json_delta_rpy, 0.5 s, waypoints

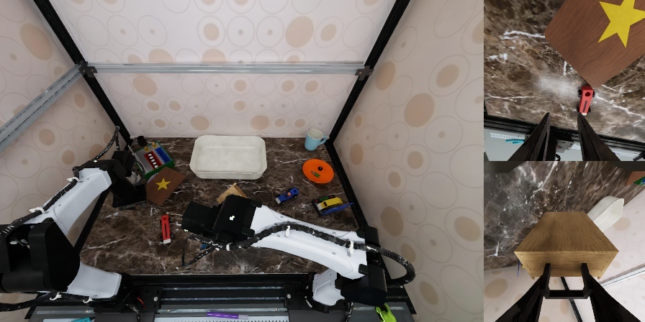R 198 -53 255, 65 -11 -75, 61 66 43, 60. L 280 320 122, 5 2 -100, 27 -96 0, 38. Camera -58 -53 795, 64 -2 -77, -1 -100 1

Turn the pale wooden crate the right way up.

{"right": {"position": {"x": 1.8, "y": -14.0, "z": -30.0}, "rotation": {"roll": -17.3, "pitch": -1.6, "yaw": 8.0}, "grip": 0.54}, "left": {"position": {"x": -10.5, "y": -3.2, "z": -2.2}, "rotation": {"roll": -0.9, "pitch": 2.6, "yaw": 0.4}, "grip": 0.42}}
